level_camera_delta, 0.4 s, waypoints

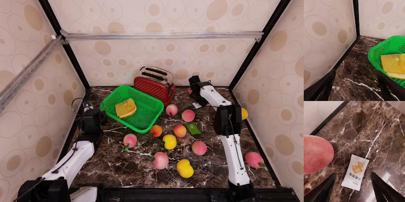R 340 753 625, 40 85 34, 64 1 -77, 78. L -329 623 412, -49 42 77, 87 14 48, 91. Camera 800, 0 77 64, 100 0 0

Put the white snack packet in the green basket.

R504518495497501498499 L500500500
